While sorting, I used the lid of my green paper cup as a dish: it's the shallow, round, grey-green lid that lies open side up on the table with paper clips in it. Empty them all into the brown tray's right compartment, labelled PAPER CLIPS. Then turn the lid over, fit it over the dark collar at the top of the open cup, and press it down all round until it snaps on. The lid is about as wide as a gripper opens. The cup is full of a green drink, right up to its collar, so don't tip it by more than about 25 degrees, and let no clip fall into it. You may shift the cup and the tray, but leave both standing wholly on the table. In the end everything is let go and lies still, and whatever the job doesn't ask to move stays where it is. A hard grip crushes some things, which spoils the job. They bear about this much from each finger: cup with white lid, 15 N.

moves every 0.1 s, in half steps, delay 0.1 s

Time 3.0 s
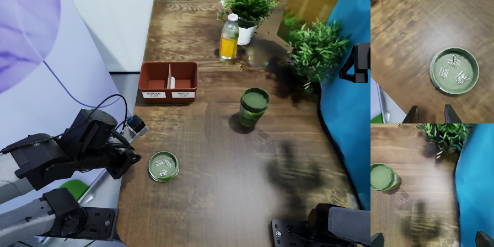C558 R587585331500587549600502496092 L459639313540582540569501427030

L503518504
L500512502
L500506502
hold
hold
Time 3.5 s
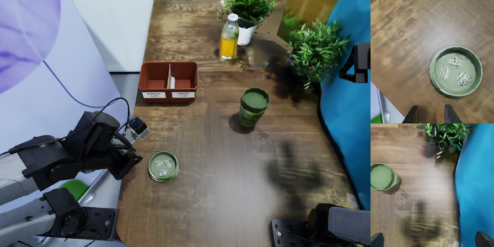C558 R587585331500587549600502496092 L459642313540583539569501427030

L514518512502500500495
L526534522502500500495
L532552523498500502495
L530562524
R487506506505504505500 L525554520
R473510510509508509500 L518550513
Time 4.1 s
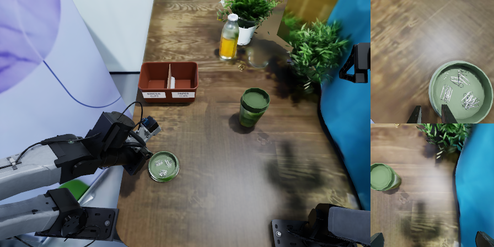C558 R587585331500587549600502496092 L466649319541582540569501427023

R460516514512512514500 L513546508498498502495
R451516514515516518500 L509544507500498502495
R450516514516520522495 L502530502500498502495
R451520514514520524495 L498516498498500502495
R453520513514522524495 L500504500500500500495
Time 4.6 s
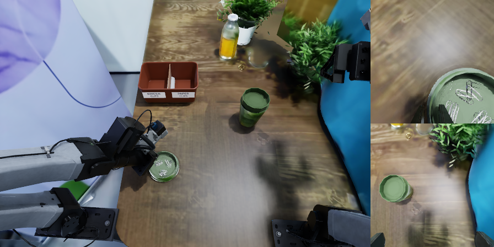C558 R577589335495581558599513491088 L468658321540582540569501428015

R453522513512522524495 L502500502502500500495
R453520513512522526495 L500500502502500500495
R455520513510522527500 L500502500500500500495
R455520513510520527500 L500502500500500500495
R456520515510520529500 L500502500500500500495
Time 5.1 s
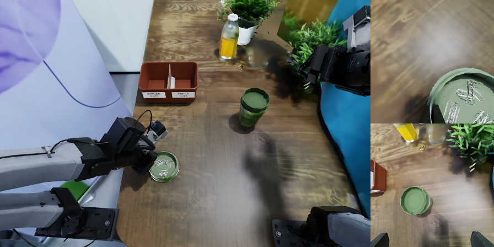C558 R568593339489575566595527485083 L468658321541582540569501428005

R457522513510518529495
R457522513509518529495
R457522513509518529495
R455520513509516531500 L500500500500500500508
R457522513507516531495 L500502500
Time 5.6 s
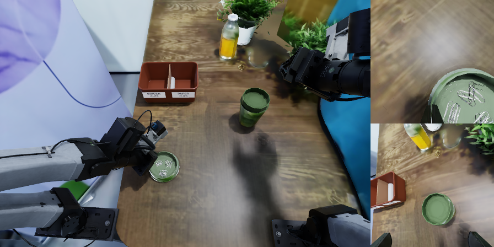C558 R557597344481565574587546482076 L468658321541582540569501428003

R457522513505516532500 L500502498
R457522513505514532500 L501476504
R457522513505514534500 L502450510
R457524513505512534495 L508424525
R457524513503512534495 L521402545505500493500
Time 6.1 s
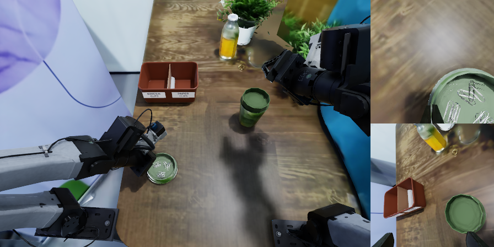C558 R548600347474556578576562481072 L467657320537585537569501428004

R455524513501512534495 L529398568508498489500
R455528513499510535500 L532406576506498487500
R456532515497508535500 L528426579502498490500
R456536515497508533500 L528440579498498490500
R454536515497506533495 L529444581498498490500
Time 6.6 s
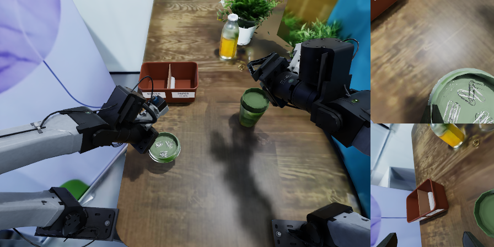C558 R537603352464544583558580483067 L470643334537584539573500432004

R453536513495506533495 L529444581497498490500
R455538513493506533500 L527444583497498490500
R456536515493504535500 L527444585498498488500
R456536515493504533500 L527446585498498488500
R456538515493502531500 L527448583498498490500
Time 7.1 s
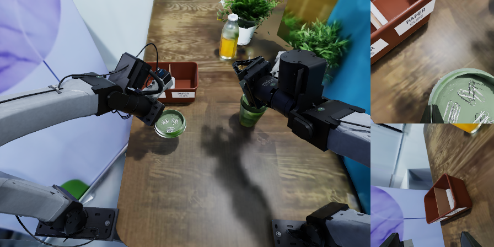C558 R528606356458534584540590484062 L474637348536585537576496435004

R454538515493500531495 L527450585498498490500
R456538517490498530495 L526450587498498490500
R456540517490498528495 L524454589498496490500
R452538517490496526500 L524456589498496490500
R452538519491496522500 L524458587498496490500
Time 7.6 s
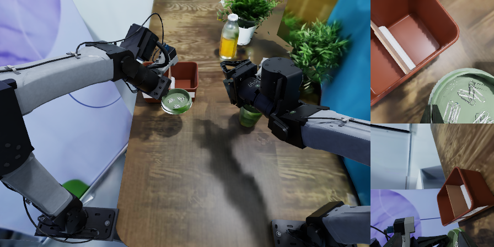C558 R518611362452524584520597483056 L479632366536586535579492439004

R455536521491496520500 L522460588496494488500
R458526529494496515500 L520462590496494488500
R458514533498496512500 L520464588498492488500
R466496528502496510500 L514468563498494490500
R469490525503496508500 L512470553498496490500
